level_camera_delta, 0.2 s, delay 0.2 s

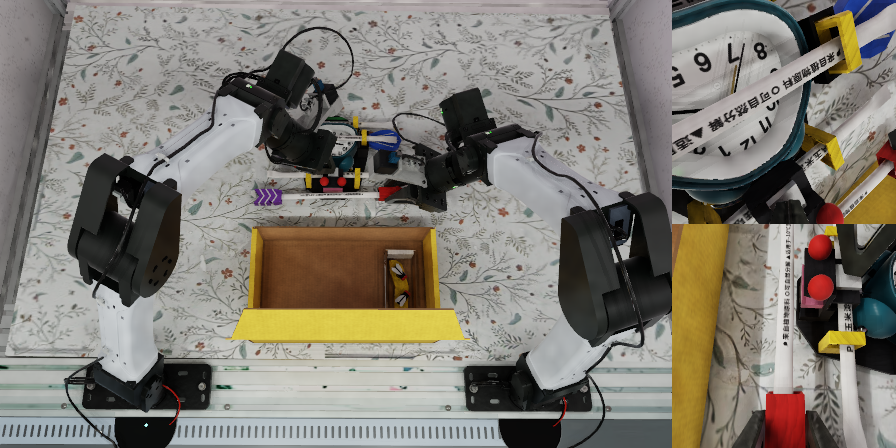R 102 810 324, -67 74 0, -1 0 100, 26. L -6 804 370, 53 85 -2, 78 -50 -39, 0. Camera 867, 1 95 31, 100 -1 0

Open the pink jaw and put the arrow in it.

R501503504500501500493 L499502497499501502500
